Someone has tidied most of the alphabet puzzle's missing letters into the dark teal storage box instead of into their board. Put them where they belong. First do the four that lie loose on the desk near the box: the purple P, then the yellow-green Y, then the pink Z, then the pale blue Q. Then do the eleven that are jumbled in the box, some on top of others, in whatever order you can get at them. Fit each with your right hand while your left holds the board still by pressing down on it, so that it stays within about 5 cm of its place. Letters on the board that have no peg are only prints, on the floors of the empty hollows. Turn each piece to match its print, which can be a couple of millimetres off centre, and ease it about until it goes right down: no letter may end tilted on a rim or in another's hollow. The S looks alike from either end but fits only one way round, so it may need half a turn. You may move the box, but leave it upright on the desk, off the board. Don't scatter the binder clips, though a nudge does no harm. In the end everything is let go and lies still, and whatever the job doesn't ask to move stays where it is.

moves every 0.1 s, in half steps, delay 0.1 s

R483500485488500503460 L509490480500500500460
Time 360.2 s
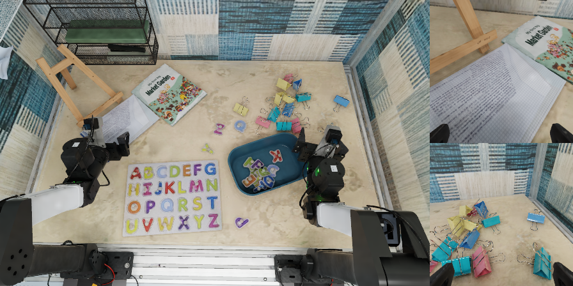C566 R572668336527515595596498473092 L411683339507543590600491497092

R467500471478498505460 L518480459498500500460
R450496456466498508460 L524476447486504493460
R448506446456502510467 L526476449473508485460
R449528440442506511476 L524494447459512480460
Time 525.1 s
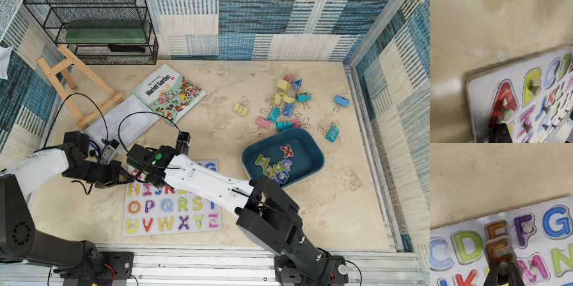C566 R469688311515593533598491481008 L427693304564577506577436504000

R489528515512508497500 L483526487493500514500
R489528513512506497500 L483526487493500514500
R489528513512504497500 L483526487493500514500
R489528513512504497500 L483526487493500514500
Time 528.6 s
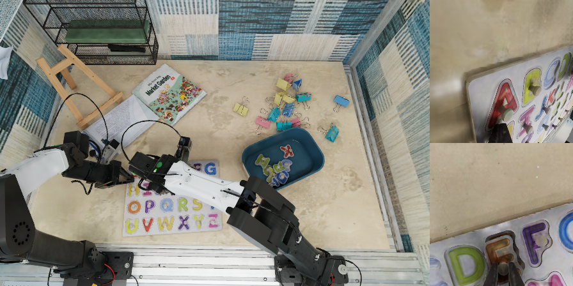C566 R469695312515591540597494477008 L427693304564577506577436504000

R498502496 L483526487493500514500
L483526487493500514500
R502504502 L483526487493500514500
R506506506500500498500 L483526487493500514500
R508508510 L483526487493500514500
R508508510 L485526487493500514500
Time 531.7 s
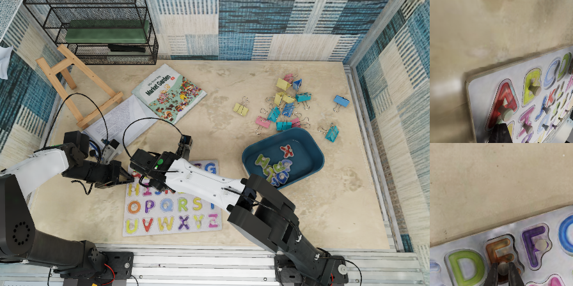C566 R469695313515591538597494476008 L427693304564577506577436504000

R510508508 L483526487493500514500
R510508508 L483526487493500514500
R510508508 L483526487493500514500
R510508508 L483526487493500514500
R510508508 L485526487493500514500
R510508508 L485526487493500514500
R510508508 L483526487493500514500
R510508508 L483526487493500514500
R510508508 L483526487493500514500
R510508508 L483526487493500514500
R510508508 L483526487493500514500
R510508508 L483526487493500514500
R510508508 L483526487493500514500
R504498502 L483526487493500514500
R498490498 L483526487493500514500
R498484498 L483526487493500514500
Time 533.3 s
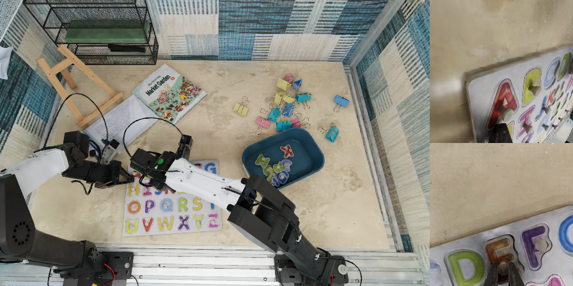C566 R469695313515591538597494476008 L427693304564577506577436504000

R498480498 L483526487493500514500
R500480496496500504500 L483526487493500514500
R498478492490498510500 L483526487493500514500
R498482492492498510500 L483526487493500514500
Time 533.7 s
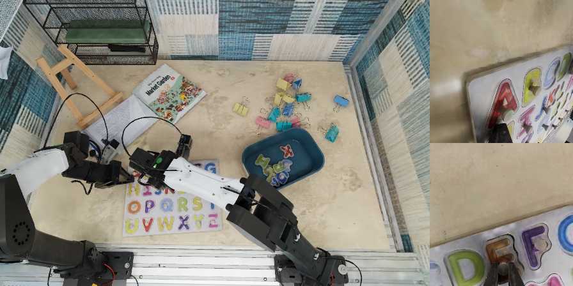C566 R469695313516592537597493476008 L427693304564577506577436504000

R498486492494498508500 L483526487493500514500
R498486492496498506500 L483526487493500514500
R498486492498498506500 L483526487493500514500
R498486492498498504500 L483526487493500514500
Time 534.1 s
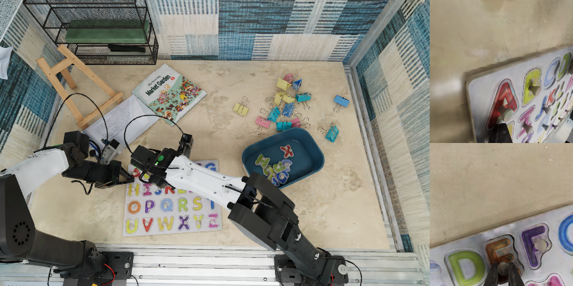C566 R469695313514593534597494476008 L427693304564577506577436504000

R498486492 L483526487493500514500
R498486492 L483526487493500514500
R498486492498498504500 L485526487493500514500
R498486492 L485526487493500514500
R498486492 L483526487493500514500
R498486492 L483526487493500514500
R498486494 L483526487493500514500
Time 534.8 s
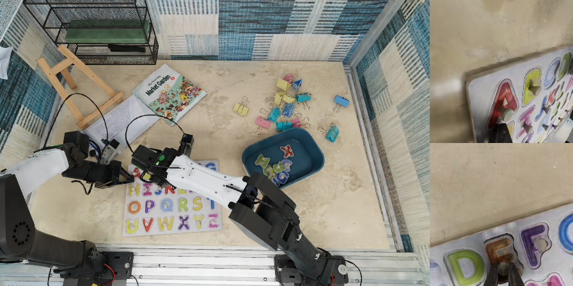C566 R469695313513593533597495475008 L427693304564577506577436504000

R498484498 L483526487493500514500
R498486500 L483526487493500514500
R498486502 L483526487493500514500
R498486504 L483526487493500514500
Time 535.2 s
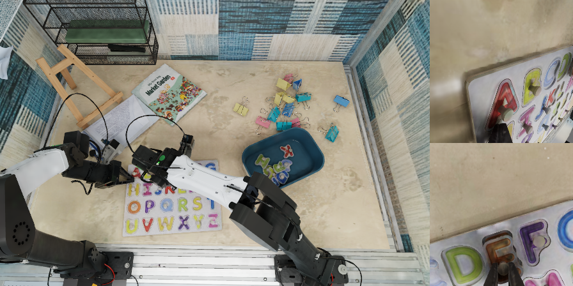C566 R469695312513594532597495476008 L427693304564577506577436504000

R500486506 L483526487493500514500
R500490506 L483526487493500514500
R500494506 L483526487493500514500
R498498506 L483526487493500514500
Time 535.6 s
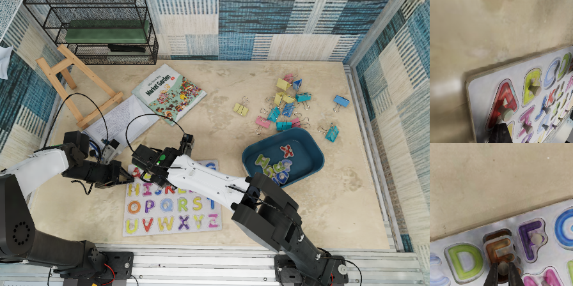C566 R469693312512594532597495476008 L427693304564577506577436504000

R498498506 L483526487493500514500
R498498506 L483526487493500514500
R498498506 L483526487493500514500
R498498504 L483526487493500514500
R498500504 L483526487493500514500
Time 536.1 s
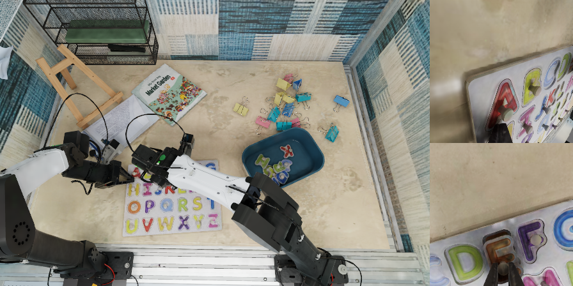C566 R470693312513594533597495476008 L427693304564577506577436504000

L483526487493500514500
L483526487493500514500
R496500502 L483526487493500514500
L485526487493500514500
L485526487493500514500
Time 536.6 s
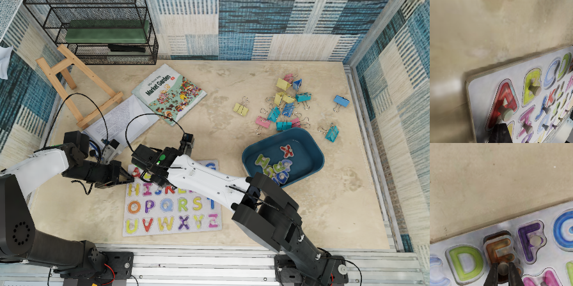C566 R469693313513593533597495476008 L427693304564577506577436504000

L483526487493500514500
L483526487493500514500
R498504496498498504500 L483526487493500514500
R496502494498496506500 L483526487493500514500
R496502494498496506500 L483526487493500514500
R498502492 L483526487493500514500
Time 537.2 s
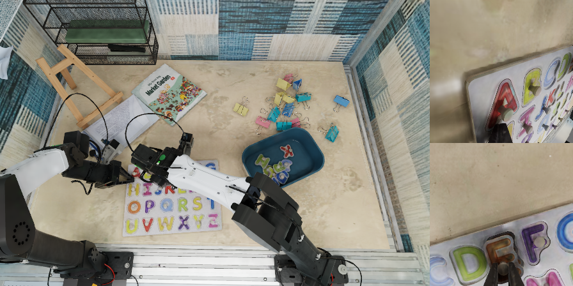C566 R469693313512593534597496477008 L427693304564577506577436504000

R498498492 L483526487493500514500
R500498492 L483526487493500514500
R502498492 L483526487493500514500
R502498492 L483526487493500514500
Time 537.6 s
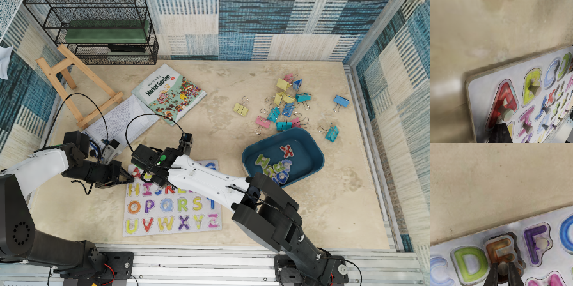C566 R468693313511593535597497477008 L427693304564577506577436504000

R500498492 L483526487493500514500
R498500494 L483526487493500514500
R500502494 L483526487493500514500
R502504496 L483526487493500514500
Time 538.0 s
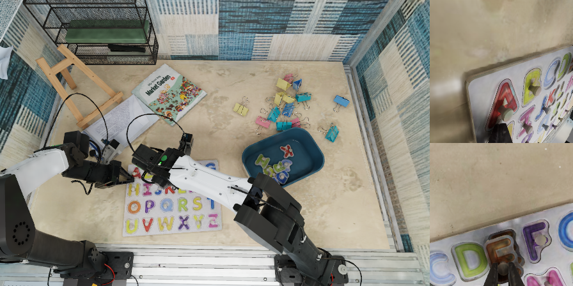C566 R468693312509594534597498478008 L427693304564577506577436504000

L483526487493500514500
L483526487493500514500
L483526487493500514500
L483526487493500514500
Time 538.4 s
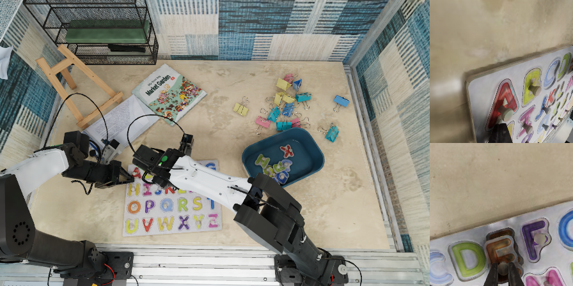C566 R469693312509594533597498478008 L427693304564577506577436504000

L483526487493500514500
L485526487493500514500
L485526487493500514500
R500502502500500502500 L483526487493500514500
R500506502502500504500 L483526487493500514500
R500508500 L483526487493500514500
R496506500 L483526487493500514500
R494508502 L483526487493500514500
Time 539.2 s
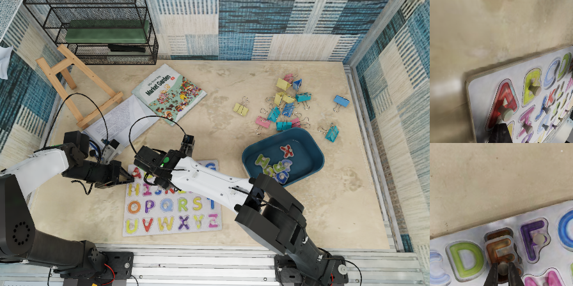C566 R469694312508594533598499478008 L427693304564577506577436504000

R496510502 L483526487493500514500
R498510502 L483526487493500514500
R500508500 L483526487493500514500
R498506500 L483526487493500514500
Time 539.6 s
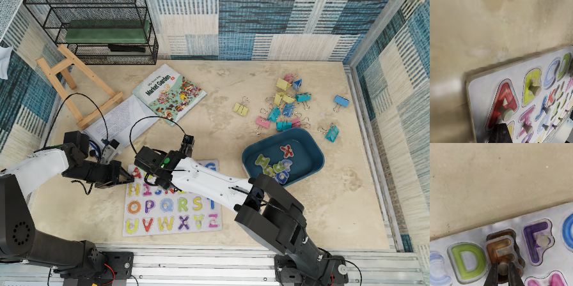C566 R468694312507594534598500478008 L427693304564577506577436504000

R500506500 L483526487493500514500
R500506500 L483526487493500514500
R500506500 L483526487493500514500
R500506498 L483526487493500514500
R500506498 L483526487493500514500
R502506498 L483526487493500514500
R502506500 L483526487493500514500
R502506500 L483526487493500514500
R500506500 L483526487493500514500
R500504498 L483526487493500514500
R504506504 L485526487493500514500
R508508508 L483526487493500514500
R511510512500500500500 L483526487493500514500
R510508510 L483526487493500514500
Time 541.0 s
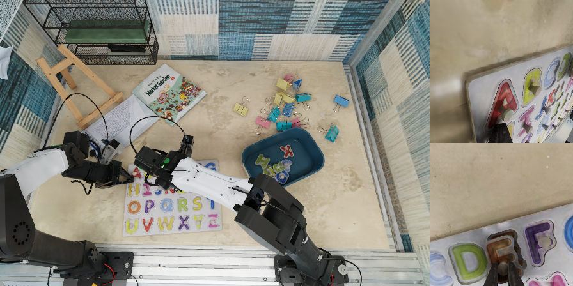C566 R468695312507594534598501479008 L427693304564577506577436504000

R512508509502502498500 L483526487493500514500
R512508507 L483526487493500514500
R512508507 L483526487493500514500
R512508507 L483526487493500514500
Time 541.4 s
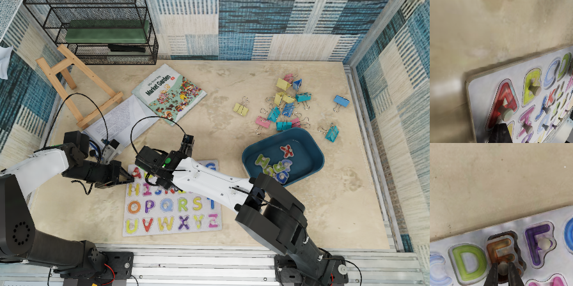C566 R468695312506594535598501479008 L427693304564577506577436504000

R512508507 L483526487493500514500
R512508507 L483526487493500514500
R512508507 L485526487493500514500
R510508506 L485526487493500514500
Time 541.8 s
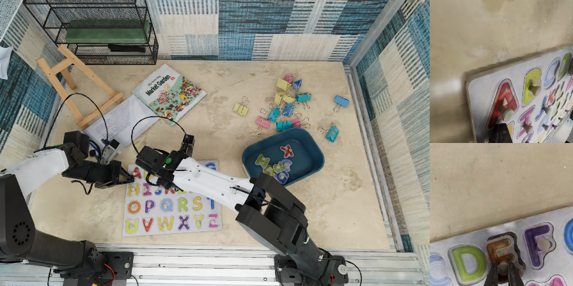C566 R469695313506594535598502479008 L427693304564577506577436504000

R506506504 L483526487493500514500
R504506502 L483526487493500514500
R504506502 L483526487493500514500
R502504500 L483526487493500514500
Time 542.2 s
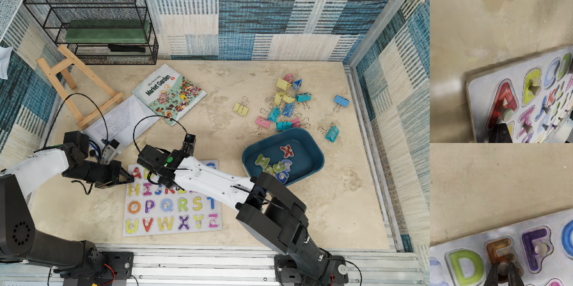C566 R469695313506593535598502478008 L427693304564577506577436504000

R502504500 L483526487493500514500
L483526487493500514500
R502504500 L483526487493500514500
L483526487493500514500
L483526487493500514500
L483526487493500514500
L483526487493500514500
L483526487493500514500
L483526487493500514500
L483526487493500514500
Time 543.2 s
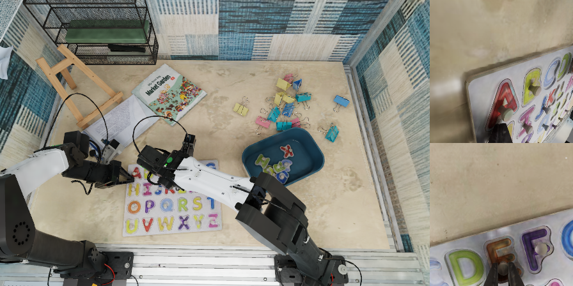C566 R469695313507593535598501478008 L427693304564577506577436504000

L483526487493500514500
R500504500502502496500 L483526487493500514500
R500504500504502494500 L483526487493500514500
R500506500506502492500 L485526487493500514500
R500506500506502494500 L485526487493500514500
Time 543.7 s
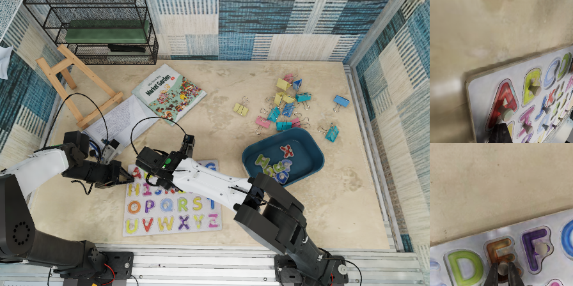C566 R469695313509592537598499479008 L427693304564577506577436504000

R500506500506502496500 L483526487493500514500
R500506500504502496500 L483526487493500514500
R498508498 L483526487493500514500
R498508498 L483526487493500514500
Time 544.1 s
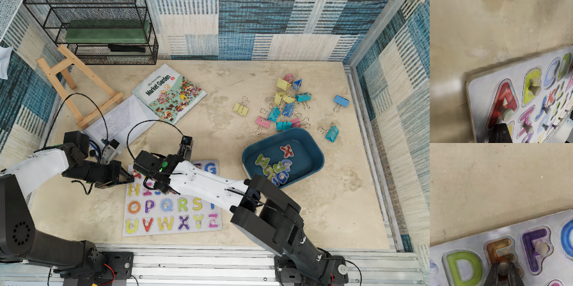C566 R469696313512591541598497479008 L427693304564577506577436504000

R498508498500504500500 L483526487493500514500
R498506498 L483526487493500514500
R498506498 L483526487493500514500
R498506498 L483526487493500514500
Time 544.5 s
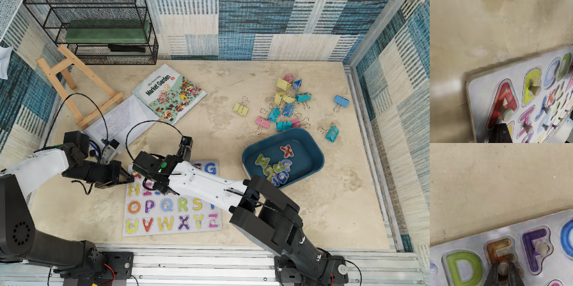C566 R469696313513590541598496479008 L427693304564577506577436504000

R498506498 L483526487493500514500
R498506498 L483526487493500514500
R498506498 L483526487493500514500
R498506498 L483526487493500514500
R498506498 L483526487493500514500
R498506498 L483526487493500514500
R498506498 L483526487493500514500
R498506498 L483526487493500514500
R498506498 L483526487493500514500
R498506498 L483526487493500514500
R498506498 L485526487493500514500
R498502498500502500521 L485526487493500514500
R500496500500500500521 L483526487493500514500
R498492498500500502514 L483526487493500514500
R490490494496498506500 L483526487493500514500
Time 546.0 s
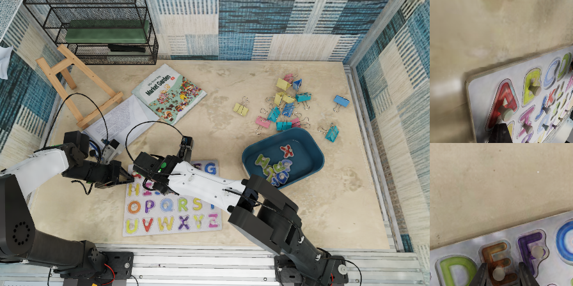C566 R470696314515589542597494478027 L427693304564577506577436504000

R490480494496498506500 L483526487493500514500
R490468494496500506500 L483526487493500514500
R490448494496500506500 L483526487493500514500
R490430494498498506500 L483526487493500514500
R484434495498498508500 L483526487493500514500
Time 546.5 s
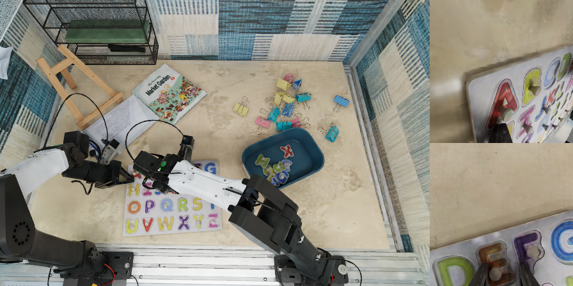C566 R471695314517589542597492478028 L427693304564577506577436504000

R484446493498498510500 L483526487493500514500
R484454493500498510500 L483526487493500514500
R484458493501498512500 L483526487493500514500
R482458493501498512500 L483526487493500514500
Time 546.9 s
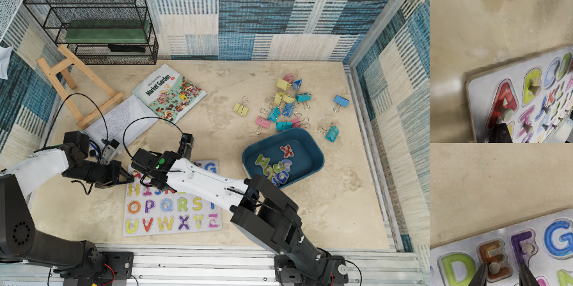C566 R472693314518589541597490478028 L427693304564577506577436504000

R480458495501498512500 L483526487493500514500
R480458495501498512500 L483526487493500514500
R482462497501498512500 L483526487493500514500
R488472495500500510500 L483526487493500514500
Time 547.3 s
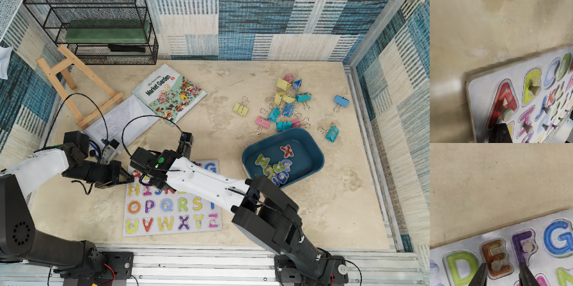C566 R471690314517589541597492478028 L427693304564577506577436504000

R494484494498500506500 L483526487493500514500
R494496496 L483526487493500514500
R496504496 L485526487493500514500
R498506498 L483526487493500514500
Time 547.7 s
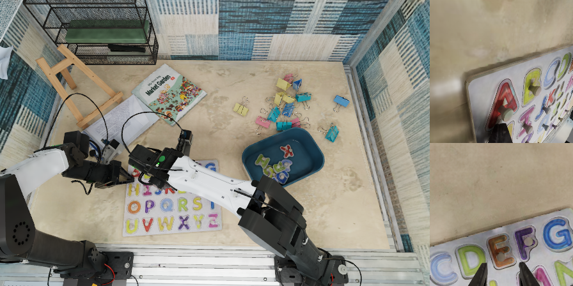C566 R470687314514590541597495478028 L427693304564577506577436504000

R500506498 L483526487493500514500
R500506498 L483526487493500514500
R500506500 L483526487493500514500
R500506498 L483526487493500514500
R500506500 L483526487493500514500
R500506500 L483526487493500514500
R500506500 L485526487493500514500
R500506500 L483526487493500514500
R502482500500502500500 L483526487493500514500
R504458500502506500500 L483526487493500514500
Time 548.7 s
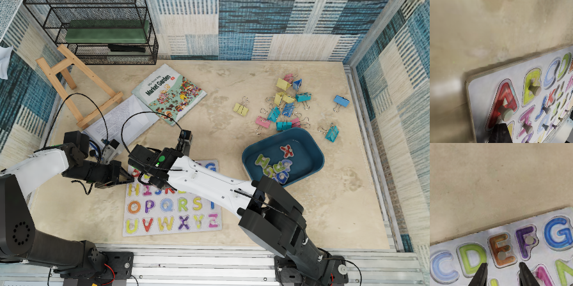C566 R470687314513590541597496478028 L427693304564577506577436504000

R528426505502512500500 L483526487493500514500
R552406508504520498500 L483526487493500514500
R583416510504522496500 L483526487493500514500
R599424516506522498500 L483526487493500514500
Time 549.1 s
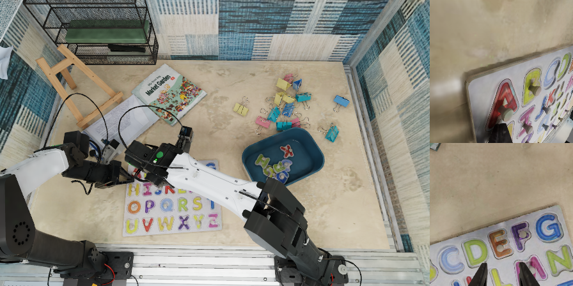C566 R471679314515590540596496474028 L427693304564577506577436504000

R605440521506522498500 L483526487493500514500
R609466521506520494500 L483526487493500514500
R605482521506520494500 L485526487493500514500
R599492520506518494500 L485526487493500514500
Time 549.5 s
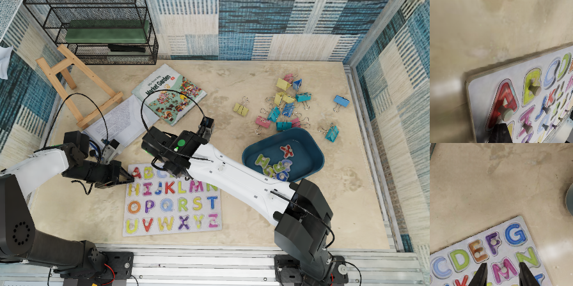C566 R486671316519590539593496464028 L427693304564577506577436504000

R595488524508518498500 L483526487493500514500
R593484528510518500500 L483526487493500514500
R591484526510516500500 L483526487493500514500
R591486528510516500500 L483526487493500514500
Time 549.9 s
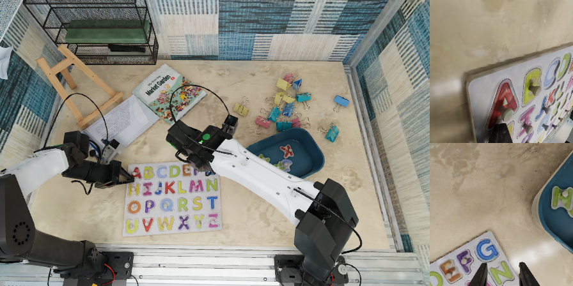C566 R501671318525590536589494454028 L427693304564577506577436504000

R593488526510514498500 L483526487493500514500
R589490526510514498500 L483526487493500514500
R591490526510514496500 L483526487493500514500
R593490526510514496500 L483526487493500514500
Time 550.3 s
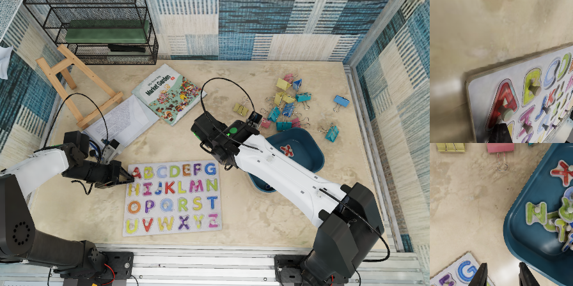C566 R515671320528590534583495445028 L427693304564577506577436504000

R591490524510512496500 L483526487493500514500
R593490524510512496500 L483526487493500514500
R593490524508512496500 L483526487493500514500
R591492522508510494500 L483526487493500514500
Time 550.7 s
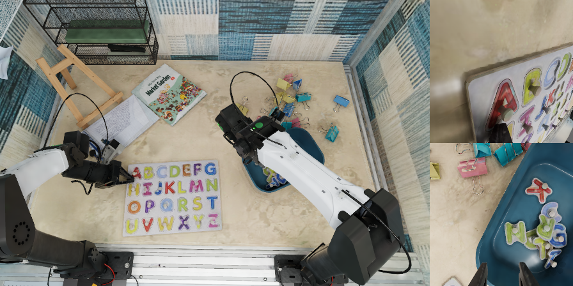C566 R528670323531589533578496437028 L427693304564577506577436504000

R591498522508512494500 L483526487493500514500
R589502518508510494500 L483526487493500514500
R583502520508510494500 L483526487493500514500
R563500517508506494500 L483526487493500514500
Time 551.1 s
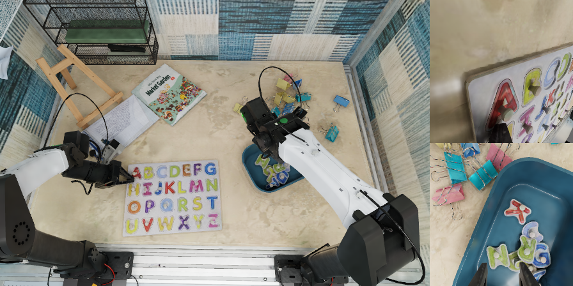C566 R542671326535589530572495431028 L427693304564577506577436504000

R547506514508504496500 L485526487493500514500
R537514510506502496500 L485526487493500514500
R536518508506504496500 L483526487493500514500
R533514511506504496500 L483526487493500514500
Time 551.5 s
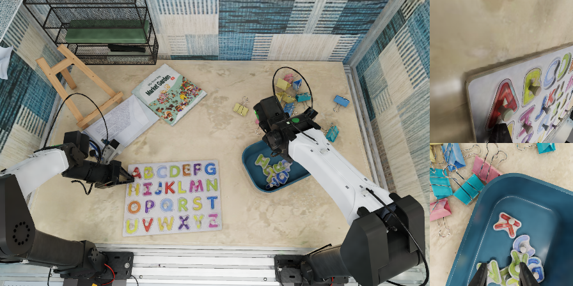C566 R549674327537588529569495428028 L427693304564577506577436504000

R527512511506502496500 L483526487493500514500
R524510509506502496500 L483526487493500514500
R524514507504502496500 L483526487493500514500
R526514505504502496500 L483526487493500514500
